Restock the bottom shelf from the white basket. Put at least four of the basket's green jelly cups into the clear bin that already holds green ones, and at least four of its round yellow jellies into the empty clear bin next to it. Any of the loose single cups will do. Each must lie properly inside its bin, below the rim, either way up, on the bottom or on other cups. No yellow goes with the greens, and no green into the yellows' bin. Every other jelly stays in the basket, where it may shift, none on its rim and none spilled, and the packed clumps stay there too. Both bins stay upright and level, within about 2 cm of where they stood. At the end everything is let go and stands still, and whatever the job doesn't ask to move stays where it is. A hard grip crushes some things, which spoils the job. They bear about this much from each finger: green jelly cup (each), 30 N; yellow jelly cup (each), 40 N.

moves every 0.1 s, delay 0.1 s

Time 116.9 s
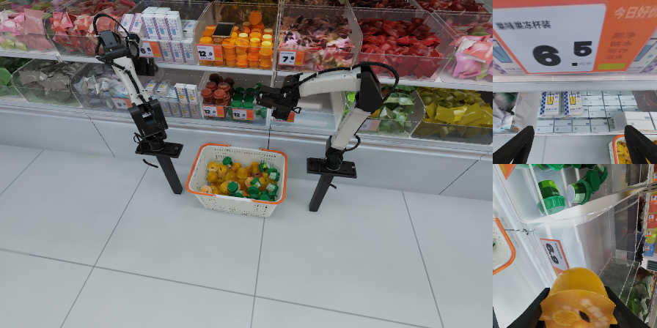C551 R541660458512564576532425558056 L392629489515555582598499483094

R541476528517507495500
R540479528517509495500
R536481527517510495500
R535485526516510494500
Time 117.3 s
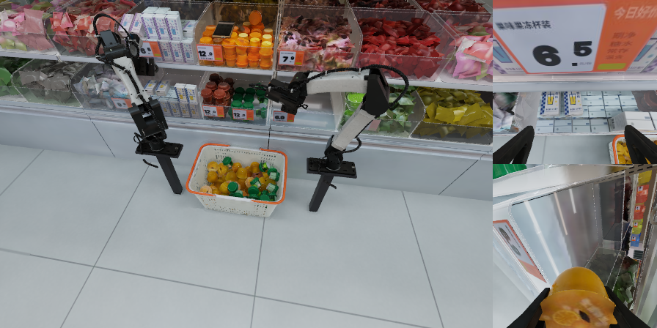C551 R553657466522557579530419550056 L392629489515555582598499483094

R526485518514507496500
R521488515513506496500
R518490513512506496500
R519493514511507495500
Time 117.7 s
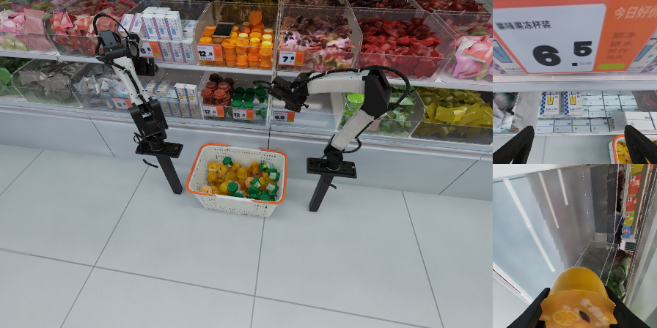C551 R559657472530552580528415545056 L392629489515555582598499483094

R518494512510507494500
R514494509509506495500
R513495507509505496500
R513496506508505496500
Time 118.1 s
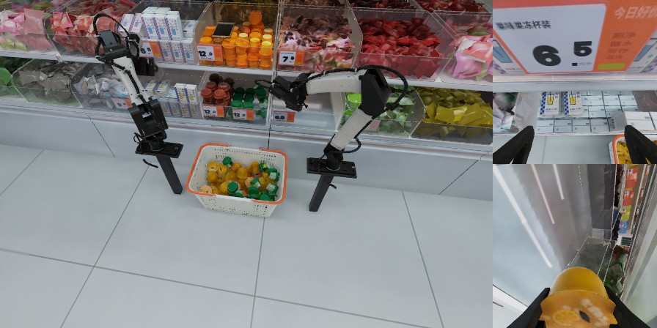C551 R561658474535550579526414543056 L392629489515555582598499483094

R514497506508505496500
R514497506507505496500
R510494504507504499500
R506491503506503501500
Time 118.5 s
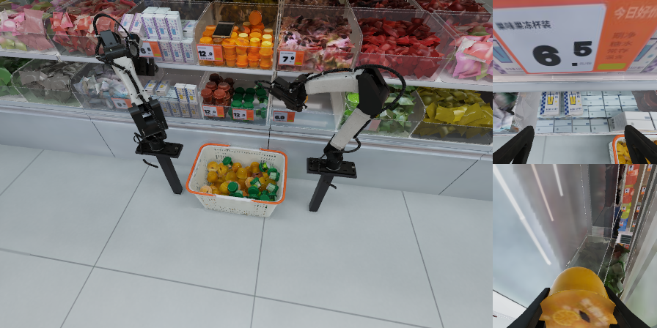C551 R563660476538549578525413543056 L392629489515555582598499483094

R505491502506503502500
R505490502506503502500
R505490502507503502500
R505490502507503502500
R505490502507503502500
R505490502507503502500
R505490502507503502500
R505490502507503502500
R505490502507503502500
R505490502506503502500
R504492501505502501500
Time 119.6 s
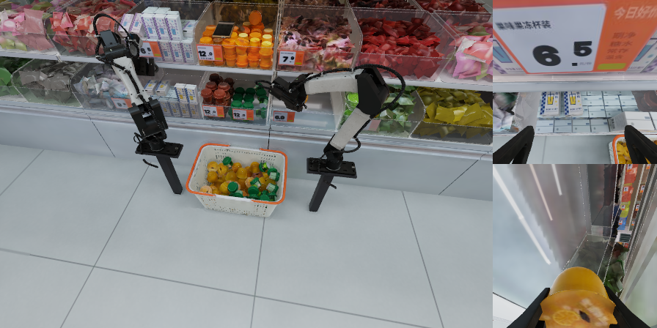C551 R563660476539548578526412541056 L392629489515555582598499483094

R503494500503501501500
R502495500503501501500
R502495499
R502495499
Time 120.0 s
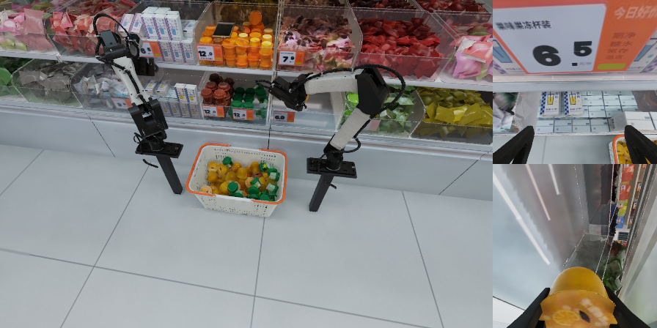C551 R564659477540547579526412539056 L392629489515555582598499483094

R502496499
R502496499
R502496499
R502496499
R502496499
R502496499
R501497499
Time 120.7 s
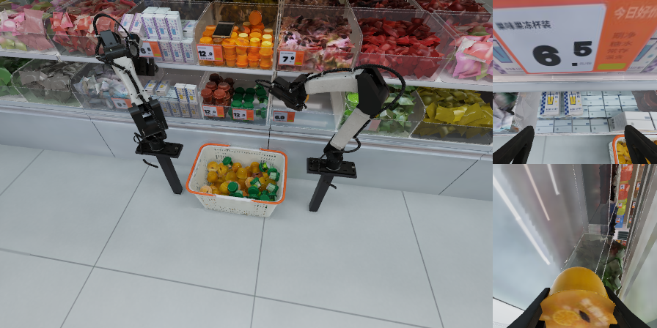C551 R564658477540546579527411538056 L392629489515555582598499483094

R501498499
hold
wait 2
R505497502503499496500
R510494505506498492500
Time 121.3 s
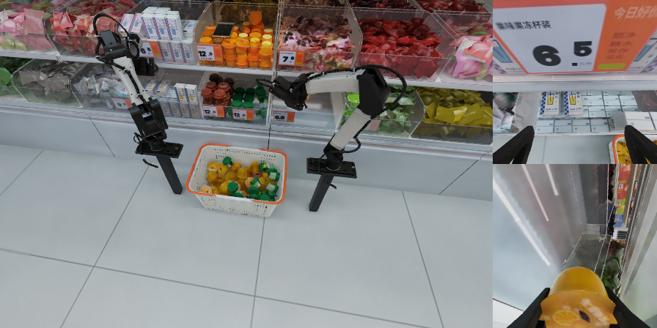C551 R564658477540545580527411537056 L392629489515555582598499483094

R514494510506499489500
R516495515505499488500
R512503523502501487500
R509512527500501486500
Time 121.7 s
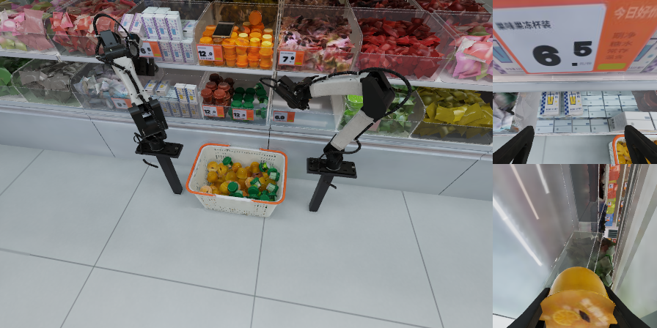C551 R568656479543538582522408531056 L392629489515555582598499483094

R506512529500503489500
R504513529501504492500
R504513525502504496500
R505514521503505499500
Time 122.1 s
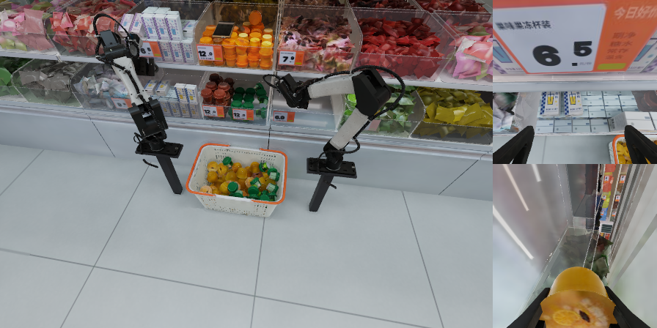C551 R573659487551532580515405528056 L392629489515555582598499483094

R506522516503506501500
R507530512503508502500
R510534507500508502500
R512534504498509502500
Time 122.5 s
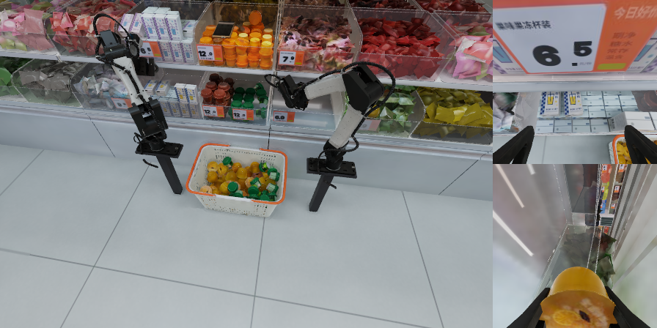C551 R576664491557530577517404524056 L392629489515555582598499483094

R512528506497508504500
R511525509496508506500
R512524512495507509500
R511525515494506513500
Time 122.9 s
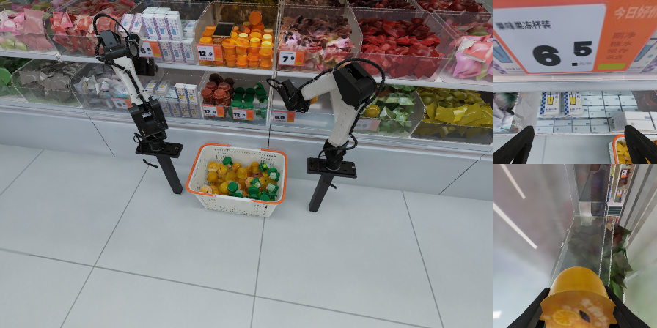C551 R581671492564532570522405523056 L392629489515555582598499483094

R517529515495505515500
R522533514496505516500
R514528512497502513500
R514529512497500511500
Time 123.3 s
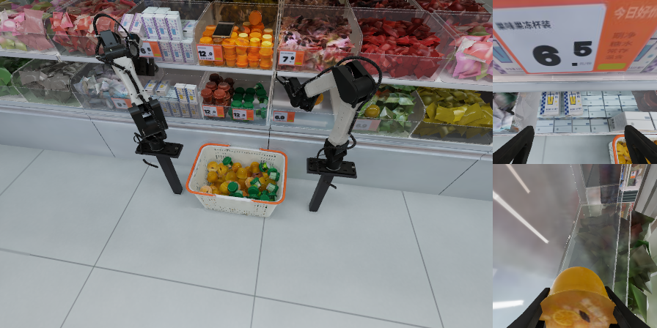C551 R590676496567539563534408521056 L392629489515555582598499483094

R512528513496499510500
R510526512496498509500
R507520515497498508500
R502516517497496507500
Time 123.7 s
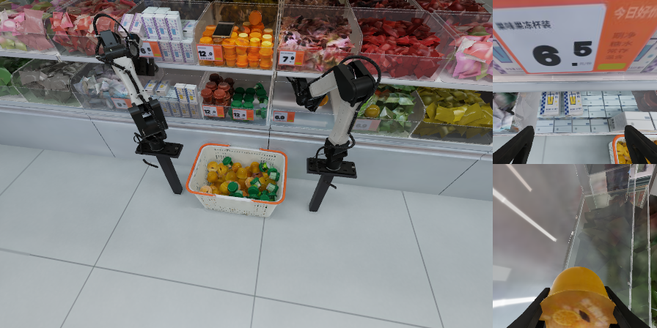C551 R596679498567543560542411517056 L392629489515555582598499483094

R500513519498496506500
R499510519498496505500
R496507518499496505500
R495506518499496505500
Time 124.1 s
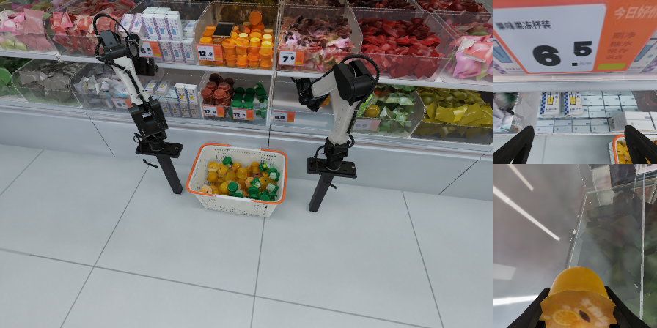C551 R600681500567546558546413517056 L392629489515555582598499483094

R496505519500496504500
R498506519499497504500
R497506517499497504500
R496505514499497503514
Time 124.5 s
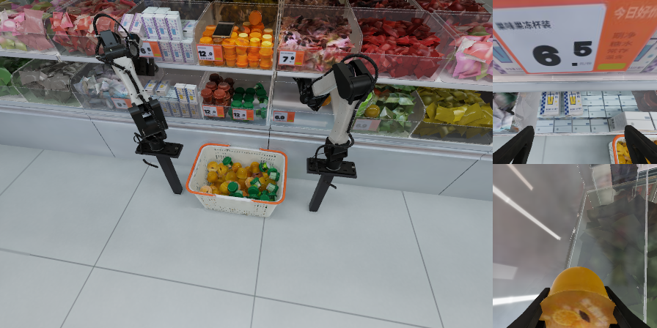C551 R601682501567547557547413516056 L392629489515555582598499483094

R495504510499497502512
R494505509499497502506
R494505509499497502500
R494505509499497502500
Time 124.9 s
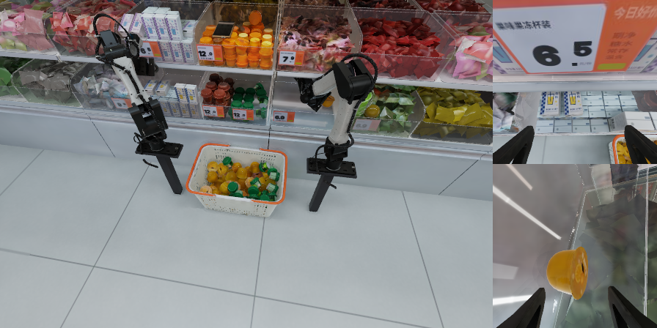C551 R602682502568547557547413516068 L392629489515555582598499483094

R494505509499497502500
R494505509499497502500
R495505508499497502500
R495505506499497502500
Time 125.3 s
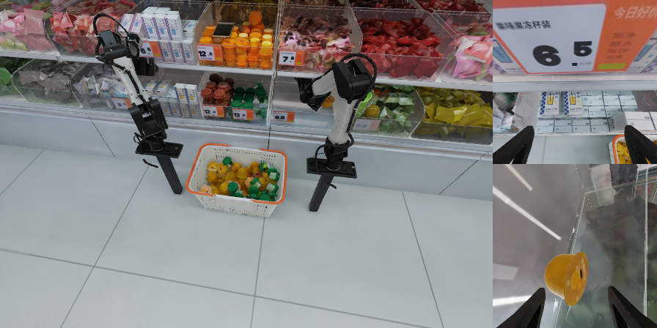C551 R601682503567547557547413515068 L392629489515555582598499483094

R496504504499498502500
R497504503
R497504503498498501500
R497504502498498501500
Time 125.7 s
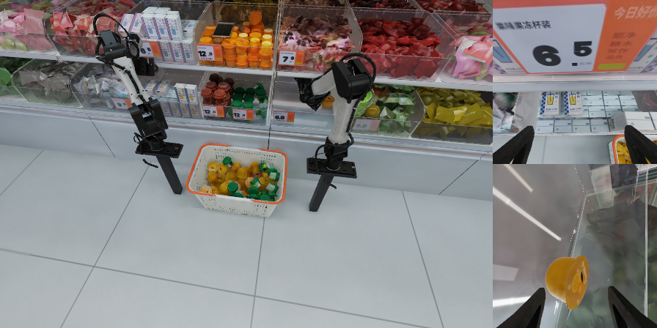C551 R601682504567547558547413515068 L392629489515555582598499483094

R497504502498498501500
R497504502
R497504502498498501500
R497504502498498501500
R497504502498498501500
R497503502
R498503501
R499503500
R499502500
R499502500
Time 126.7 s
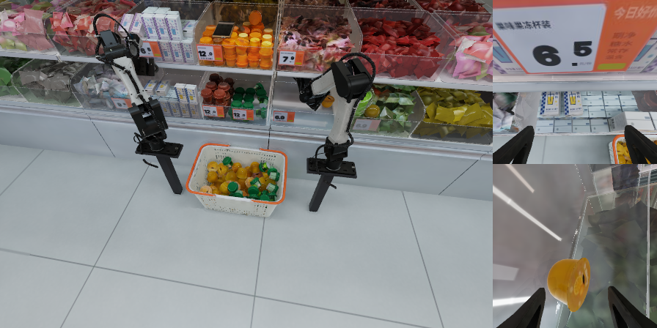C551 R600682504566547558547414517068 L392629489515555582598499483094

R499502500
hold
hold
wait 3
R499495487500500498500
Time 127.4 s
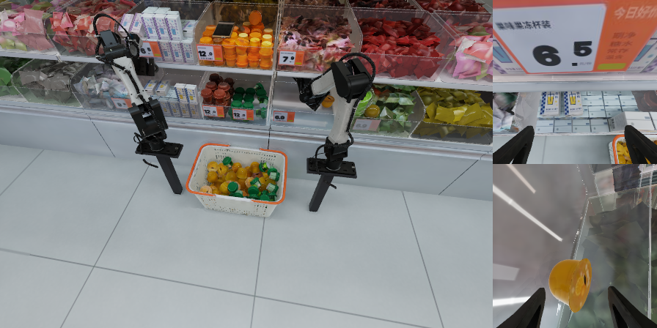C551 R600683504566548558548414517068 L392629489515555582598499483094

R497490474499500495500
R490487467499499491500
R485485462498499488500
R476478470500497487500
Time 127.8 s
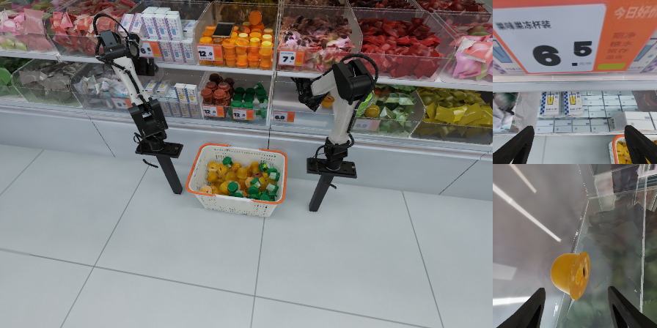C551 R597681501565547560545413520068 L392629489515555582598499483094

R472472477502497486500
R470468482503495486500
R470464487505493487500
R477470486507492489500
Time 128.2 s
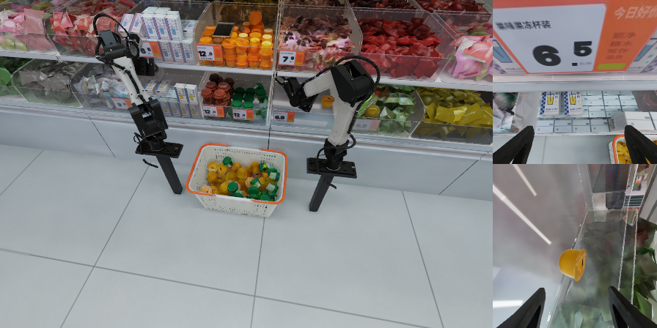C551 R586677497564542564534410526068 L392629489515555582598499483094

R484476484507492490500
R490476484505492491500
R490473486506492493500
R492469487502492493500
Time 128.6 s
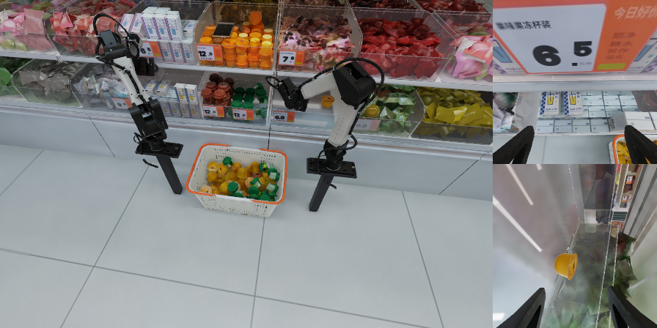C551 R577671494558535574523406527068 L392629489515555582598499483094

R493468486499491492500
R494473482496491494500
R494478480495491496500
R494485474494492499500
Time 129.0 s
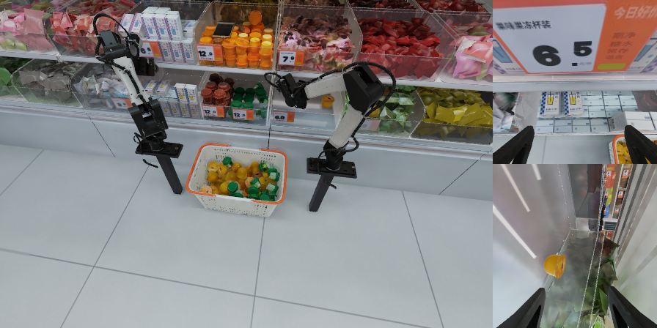C551 R574662492552533579518406528068 L392629489515555582598499483094

R494491470494493501500
R494494465494494503500
R495494462494494504500
R492491459493491504500
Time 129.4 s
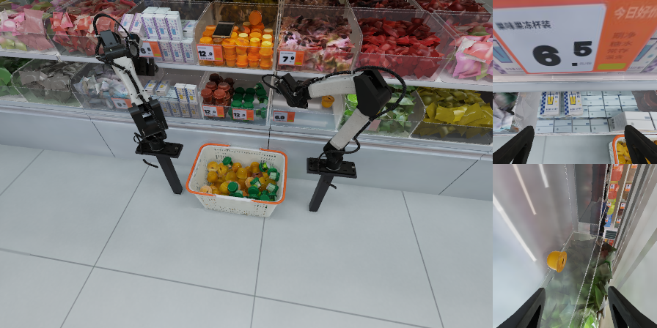C551 R570660484545538581515408536068 L392629489515555582598499483094

R490489457492488503500
R485489459490485502500
R482491461489483500500
R479497465488482498500
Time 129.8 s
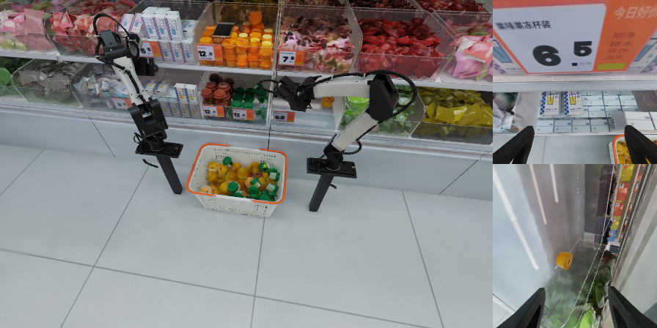C551 R563656473530546584511411545068 L392629489515555582598499483094

R478502468488481497500
R477512472488482496500
R474518475488482495500
R479517481490485495500
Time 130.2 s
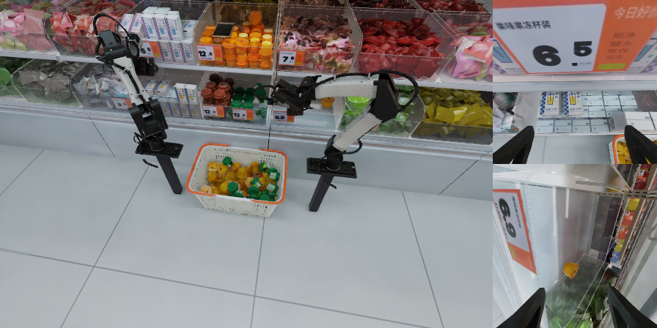C551 R553657465514555582500417556068 L392629489515555582598499483094

R478524482490485494500
R477529482490485494500
R475532482490484494500
R474536481489483494500
